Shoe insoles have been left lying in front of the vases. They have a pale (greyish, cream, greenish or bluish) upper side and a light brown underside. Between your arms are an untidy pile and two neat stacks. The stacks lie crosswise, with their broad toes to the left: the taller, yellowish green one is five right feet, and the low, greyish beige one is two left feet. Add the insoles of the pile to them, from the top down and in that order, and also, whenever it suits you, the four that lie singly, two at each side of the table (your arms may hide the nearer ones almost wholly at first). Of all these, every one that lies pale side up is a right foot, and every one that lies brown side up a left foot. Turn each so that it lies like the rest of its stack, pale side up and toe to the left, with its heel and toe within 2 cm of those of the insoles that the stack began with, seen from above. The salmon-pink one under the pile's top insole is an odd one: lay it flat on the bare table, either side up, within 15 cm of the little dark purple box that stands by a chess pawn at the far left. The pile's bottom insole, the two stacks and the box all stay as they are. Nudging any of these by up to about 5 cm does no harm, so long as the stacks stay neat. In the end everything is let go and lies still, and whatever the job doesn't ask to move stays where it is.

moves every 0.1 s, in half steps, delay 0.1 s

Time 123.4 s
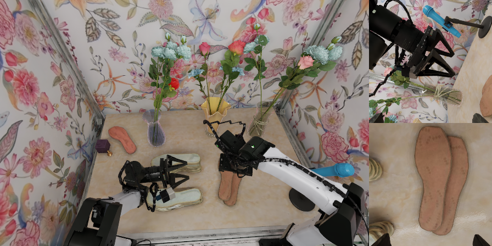C549 R544677342502594533599504484075 L499663334600494507508597477081

R513486501509506496500 L503490508507500500500
R511486502509506496500 L503490508
R510488501509504496500 L503494508
R507494500505502497500 L502500506
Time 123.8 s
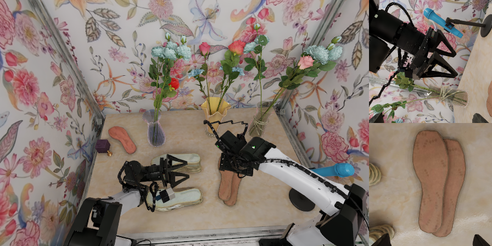C549 R545675342503593535598504481075 L499661334600493506508598482081

R506498498 L501502504
L501502504
L501502504
hold
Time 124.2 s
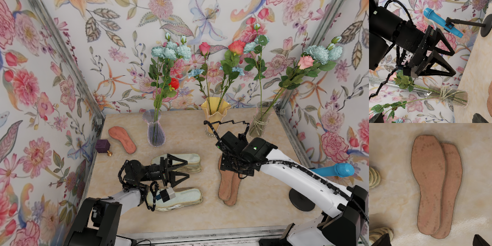C549 R546675342505593537598503480075 L499661334600493506508598481081

hold
hold
R478512524509500506500
R458522549519502514500
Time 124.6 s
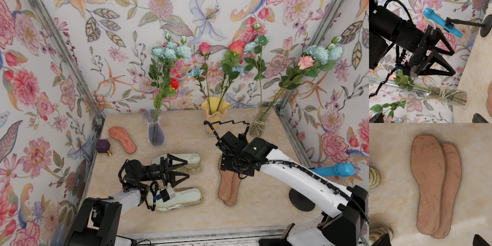C549 R546675342505593537598503480075 L499661334600494506507598481081

R450572555519504511500
R449614553516504506500
R463656534508502497500
R474668519503502493500
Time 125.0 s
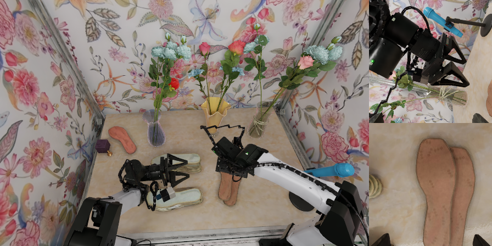C549 R542687346505591541598504479075 L499661334600494506508598481081

R490646507501502494500
R497622502501502494500
R498580504502502499500
R497554507502502499500
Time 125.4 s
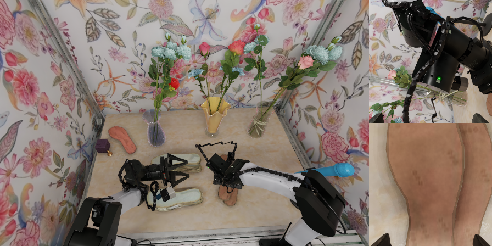C549 R544711343512592537598495479075 L499661334600493507508598481081

R494528509
R492516510
R496512508
R498512504
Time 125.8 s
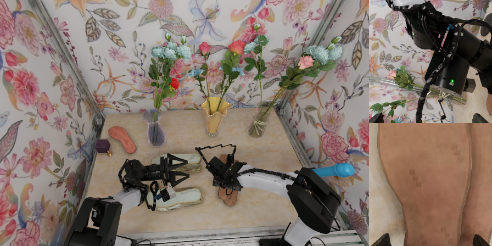C549 R544715344512592537598496479075 L499661334600493507508598481081

R498512504
R499512503
R499512503
R499506503
